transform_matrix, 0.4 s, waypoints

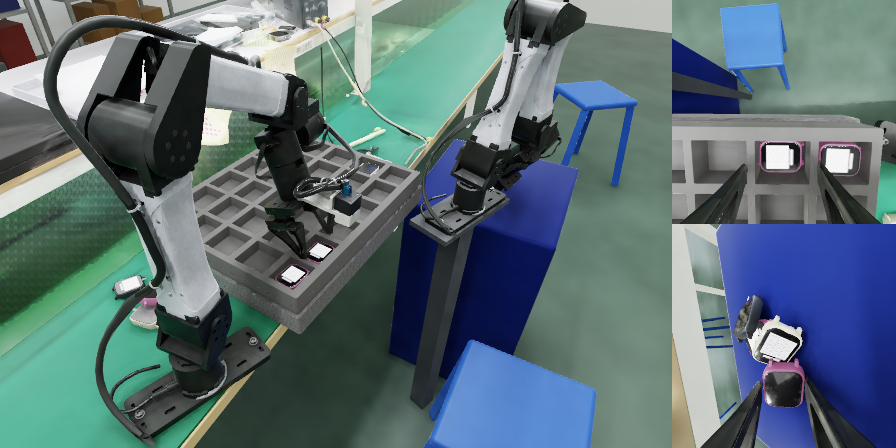R 103 -537 -67, 61 -16 -78, -80 -16 -58, 41. L 51 58 95, -34 -9 -94, -25 97 0, 70. Camera -402 403 581, 59 -51 -62, -65 -76 0
right matrix: 0.031 -0.795 0.605 0.103 -0.973 -0.162 -0.164 -0.537 0.228 -0.584 -0.779 -0.067; gripper: 0.041
left matrix: -0.905 -0.253 -0.342 0.051 -0.238 0.967 -0.085 0.058 0.352 0.004 -0.936 0.095; gripper: 0.070

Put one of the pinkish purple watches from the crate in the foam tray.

right matrix: 0.079 -0.794 0.603 0.106 -0.968 -0.205 -0.144 -0.530 0.238 -0.572 -0.785 -0.048; gripper: 0.035
left matrix: -0.754 -0.604 -0.259 0.085 -0.567 0.797 -0.209 0.105 0.332 -0.011 -0.943 0.135
